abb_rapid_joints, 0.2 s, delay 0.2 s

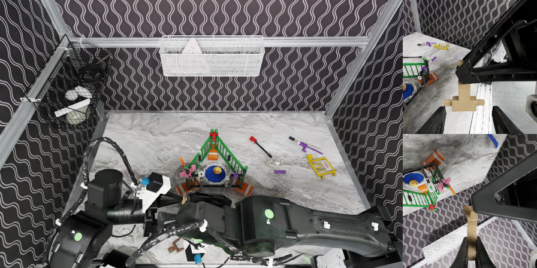R joints 89 96 110 -66 41 -102, 124 83 346, 68 44 -59, -13 86 50, 9. L joints -20 34 49 -46 57 12, 108 115 308, 16 -95 -28, -94 -23 24, 57. Camera -125 56 891, 63 1 -78, 0 -100 -1
T_ROB_R: MoveAbsJ [88.6,96.1,109.7,-66.1,41.2,-102.1], vmax, fine, tool0;
T_ROB_R: g_MoveTo 9.3;
T_ROB_L: MoveAbsJ [-19.5,34.0,49.1,-45.5,57.2,11.6], vmax, fine, tool0;
T_ROB_L: g_MoveTo 57.1;

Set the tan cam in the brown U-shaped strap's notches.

T_ROB_R: MoveAbsJ [88.6,96.1,109.7,-66.2,41.2,-102.1], vmax, fine, tool0;
T_ROB_R: g_MoveTo 0.0;
T_ROB_L: MoveAbsJ [-0.7,38.7,57.3,-66.9,70.9,34.1], vmax, fine, tool0;
T_ROB_L: g_MoveTo 58.3;
